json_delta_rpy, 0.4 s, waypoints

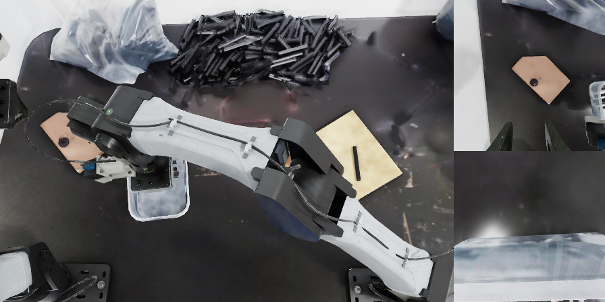R 196 133 24, 1 -1 -100, 99 12 1, 6. L 251 349 177, 32 0 -95, -1 -100 0, 34. Camera -31 -12 706, 38 3 -92, 2 -100 -2

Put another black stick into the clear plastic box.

{"right": {"position": {"x": -0.6, "y": 0.1, "z": 0.1}, "rotation": {"roll": 0.6, "pitch": -0.3, "yaw": 0.1}, "grip": 0.23}, "left": {"position": {"x": -0.3, "y": 0.4, "z": 0.4}, "rotation": {"roll": 0.1, "pitch": 0.2, "yaw": 0.2}}}
